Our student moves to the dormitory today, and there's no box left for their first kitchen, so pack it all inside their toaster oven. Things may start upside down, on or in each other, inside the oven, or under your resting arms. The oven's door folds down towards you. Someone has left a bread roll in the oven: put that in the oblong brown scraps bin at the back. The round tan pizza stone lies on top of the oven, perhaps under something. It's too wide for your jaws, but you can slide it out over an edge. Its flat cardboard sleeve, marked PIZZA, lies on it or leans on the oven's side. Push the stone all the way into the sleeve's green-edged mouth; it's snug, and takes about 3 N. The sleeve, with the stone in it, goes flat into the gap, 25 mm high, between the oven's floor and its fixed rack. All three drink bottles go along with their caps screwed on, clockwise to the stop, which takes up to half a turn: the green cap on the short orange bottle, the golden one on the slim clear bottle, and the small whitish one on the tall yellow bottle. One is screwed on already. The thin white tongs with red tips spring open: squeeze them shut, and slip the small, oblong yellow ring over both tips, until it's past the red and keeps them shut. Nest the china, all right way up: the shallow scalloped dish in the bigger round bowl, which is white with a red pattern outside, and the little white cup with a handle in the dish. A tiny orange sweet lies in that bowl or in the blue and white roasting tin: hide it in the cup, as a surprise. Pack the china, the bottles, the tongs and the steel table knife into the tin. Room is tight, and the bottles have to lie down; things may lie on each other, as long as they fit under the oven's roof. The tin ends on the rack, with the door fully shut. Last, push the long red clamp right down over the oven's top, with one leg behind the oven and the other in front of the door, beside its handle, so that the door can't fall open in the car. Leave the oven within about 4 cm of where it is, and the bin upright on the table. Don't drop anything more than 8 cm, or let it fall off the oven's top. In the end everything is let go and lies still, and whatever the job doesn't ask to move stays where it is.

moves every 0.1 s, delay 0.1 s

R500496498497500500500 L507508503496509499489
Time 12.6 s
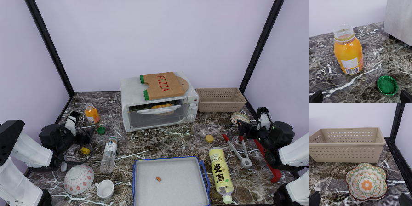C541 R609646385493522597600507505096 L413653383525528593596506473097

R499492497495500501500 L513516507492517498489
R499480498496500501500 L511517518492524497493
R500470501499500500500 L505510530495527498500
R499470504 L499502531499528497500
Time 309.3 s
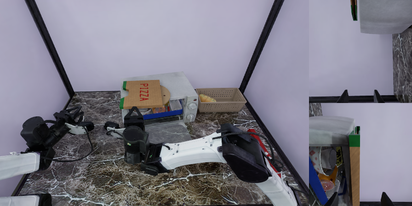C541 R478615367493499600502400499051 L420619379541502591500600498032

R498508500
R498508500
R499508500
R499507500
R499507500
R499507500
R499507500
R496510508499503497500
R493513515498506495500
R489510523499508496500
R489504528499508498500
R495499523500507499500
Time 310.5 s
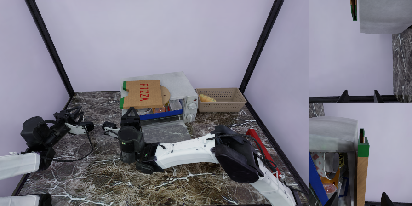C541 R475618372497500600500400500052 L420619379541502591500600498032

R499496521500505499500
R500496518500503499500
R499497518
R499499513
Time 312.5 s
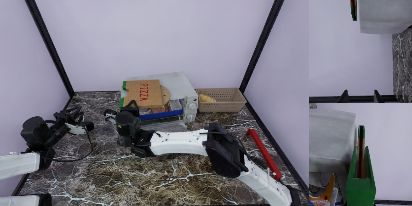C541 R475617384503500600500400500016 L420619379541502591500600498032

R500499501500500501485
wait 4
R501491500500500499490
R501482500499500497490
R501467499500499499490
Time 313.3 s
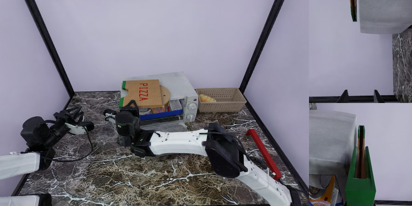C541 R475617385503500600499400500016 L420619379541502591500600498032

R501452498501498502490
R503451495502497504490
R505452492502495505490
R507456489502494505490
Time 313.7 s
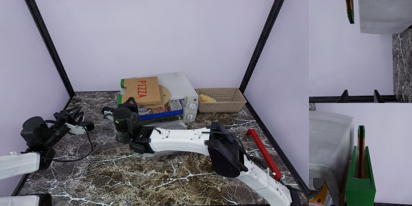C541 R473612385501501600497400501016 L420619379541502591500600498032

R508461487502493505490
R508470486502492503490
R507478486502491502490
R506480484502490503490
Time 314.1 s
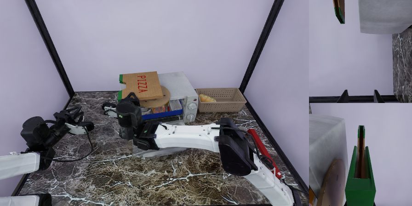C541 R475606383494501600497400501016 L420619379541502591500600498032

R506476483502489505490
R507471480503488507490
R507467477503486508490
R507466473504484508490
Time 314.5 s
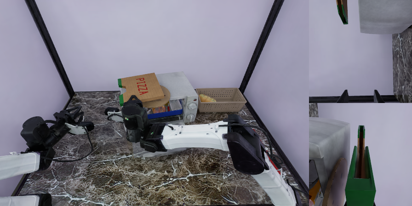C541 R477607380484503599495400502016 L420619379541502591500600498032

R506467470504481508490
R505468465503478508490
R505469462503476508490
R505469457502473508490
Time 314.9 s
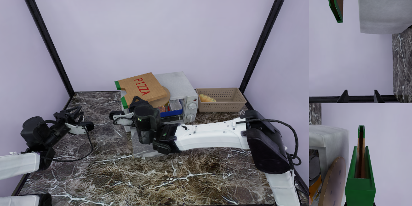C541 R480605374468505595494400503016 L420619379541502591500600498032

R506470454502471508490
R507472450500469509490
R507474448499467510490
R509477445497465511490
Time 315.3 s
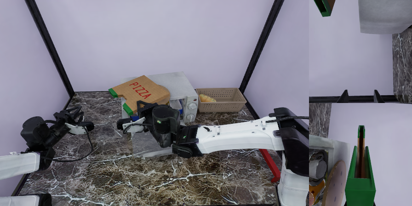C541 R484602363444507583495400505016 L420619379541502591500600498032

R510481443495464512490
R513486444492464513490
R514490445489464513490
R516495448486465513490
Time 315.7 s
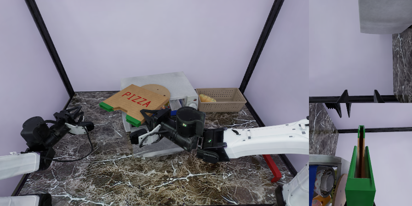C541 R488600347420508559500401514016 L420619379541502591500600498032

R517499450485466512490
R517504451482468511490
R516507452480469511490
R514509456477471510490
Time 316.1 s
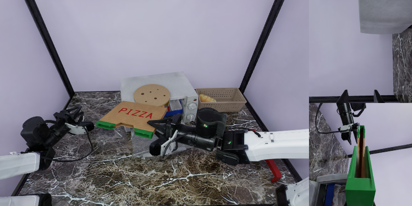C541 R494604336406510532501406533016 L420619379541502591500600498032

R514509459475473510490
R512509464473477509490
R512508467472479509490
R510508472471482508490 L508499499
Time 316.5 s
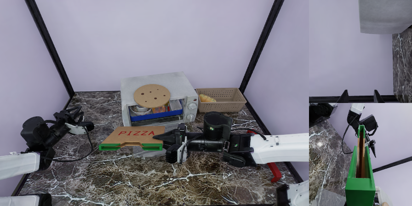C541 R498612327401514508493420559016 L420619379541502591500600498032

R509509476470484507490 L516499499
R507511479469485505490 L532499496500503499500
R505517482468486503490 L545498493500506499500
R505520483468487501490 L557498490500509499500
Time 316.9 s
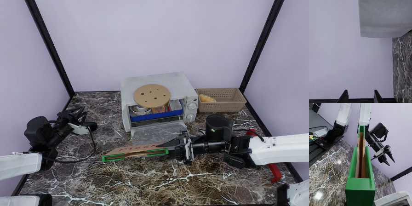C541 R501616322401513492486442581016 L428619378544502590500600498032

R505521484468487500490 L563497489500509499500
R505519485468488501490 L568497489500509500500
R505518486469488502490 L569496490500509499500
R505524488470491501490 L569495490501508499500
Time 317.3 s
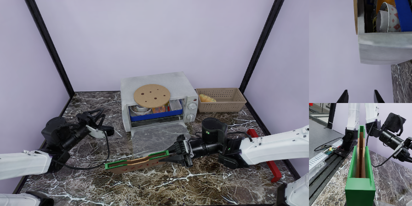C541 R501625321403513479476474594016 L451620374557503582500600496032

R506528489472492500490 L569494489502507499500
R505526491481494501490 L565492489503507499500
R505522492489496502490 L560489490503506498500
R504514493496497503490 L544487498504504497500
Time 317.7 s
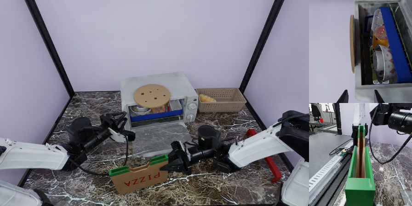C541 R502637320405512471471503596016 L473621371566506575498600495032

R504509493500498504490 L534487505504502497500
R504504494502498504490 L518489506503500498500
R505503494502499503490 L510490503503499498500
R505502495502499502490 L505491497503500498500
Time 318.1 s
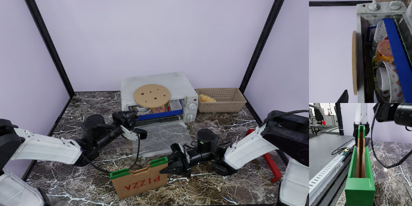C541 R502638319405509470470504595016 L481619373567504574499600496032

R505502495502499502490 L504493496
R504502495502499502490 L504493496502501498500
R504501495503499502490 L504493496502501499500
R503501496 L504494496
